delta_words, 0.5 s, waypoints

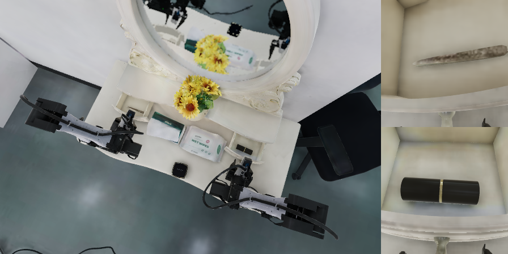R 215 1038 89, 29 58 76, 94 -1 -35, 53. L -306 1039 288, 2 67 74, 87 35 -35, 53. Camera 1238, -1 97 24, 100 1 0

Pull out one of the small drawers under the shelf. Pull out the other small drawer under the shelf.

R left 3 up 44 near 8 tipnear 3 ccw 4 tipright 1 open 1 L left 1 up 42 near 10 tipnear 3 cw 4 tipleft 3 open 1
